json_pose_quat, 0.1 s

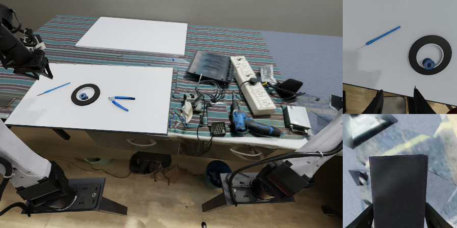R 270 -762 106, -7 -42 -91, -84 51 -17, 68. L 367 433 188, 21 2 -98, 8 -100 0, 40. Camera -82 -1 561, 59 -5 -81, -4 -100 3
{"right": {"position": [0.270, -0.762, 0.106], "rotation": [0.135, 0.463, -0.860, 0.169], "gripper": 0.068}, "left": {"position": [0.367, 0.433, 0.188], "rotation": [0.006, -0.993, -0.041, -0.108], "gripper": 0.040}}

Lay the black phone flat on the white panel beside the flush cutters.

{"right": {"position": [0.269, -0.762, 0.102], "rotation": [0.138, 0.465, -0.858, 0.167], "gripper": 0.028}}
